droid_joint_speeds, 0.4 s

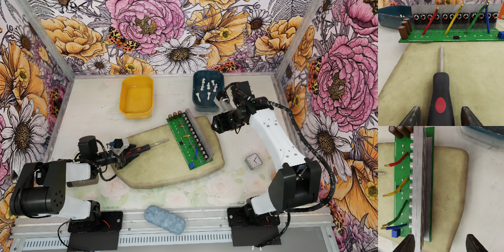R joints 12 86 76 -59 -19 -6, 318 -183 179, 26 38 -89, 40 -88 -26, 55. L joints 3 87 17 29 64 39, 265 166 77, 38 -88 -28, -92 -39 -2, 41. Camera -113 -39 919, 50 -3 -86, -3 -100 1

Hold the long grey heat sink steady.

[0.00, 0.00, 0.00, 0.00, 0.00, 0.00, 0.39, 0.13, -0.54, 0.25, -0.99, 0.09, 0.21, 0.47]
